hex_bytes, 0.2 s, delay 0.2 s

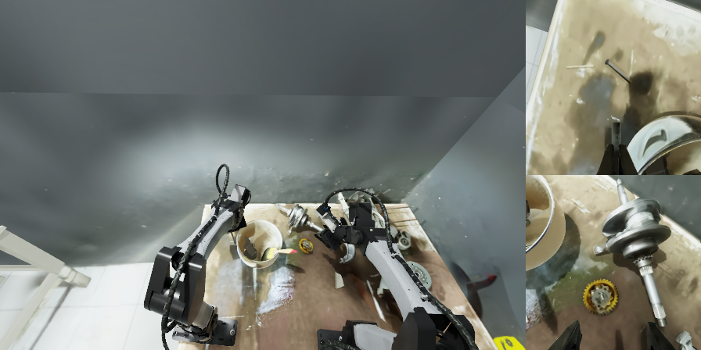R 243 703 376, -40 77 49, 75 -3 66, 52. L -106 739 410, -16 93 32, 92 3 38, 6. Camera 854, 2 73 68, 100 -3 0

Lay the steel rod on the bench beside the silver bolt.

8008008008008008006F084C6F68DC84180F75EFFF
